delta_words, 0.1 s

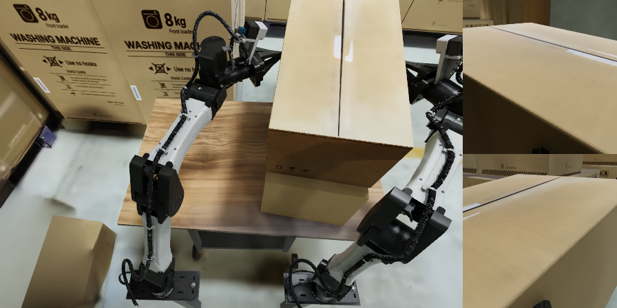R 405 438 542, -48 0 88, 88 0 48, 0. L 110 449 605, 92 -7 38, 37 -3 -93, 0. Camera 891, -2 83 55, 100 2 0

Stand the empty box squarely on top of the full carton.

R left 5 down 13 away 2 tipnear 2 ccw 1 tipleft 1 L right 11 up 28 near 13 tipaway 7 tipright 4
